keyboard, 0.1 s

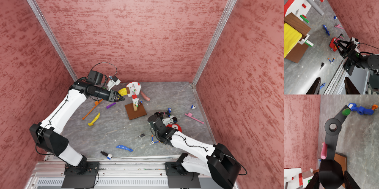R 108 735 417, 4 49 87, 18 85 -49, 34. L -124 579 441, 81 58 11, 54 -64 -55, 37. Camera 889, 0 77 64, 100 0 0

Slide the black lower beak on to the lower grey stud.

R> a12 r5 w1 i2 q1 x34 L> x1
